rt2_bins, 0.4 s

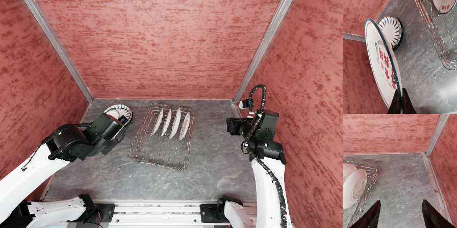R 326 -354 295, 85 -1 -53, -1 -100 0, 59. L 245 205 286, 62 20 -76, -46 -69 -56, 6. Camera -53 -61 799, 63 -1 -77, 0 -100 1

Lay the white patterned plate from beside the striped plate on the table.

0 128 128 128 128 128 128 91 108 178 54 180 136 141 255
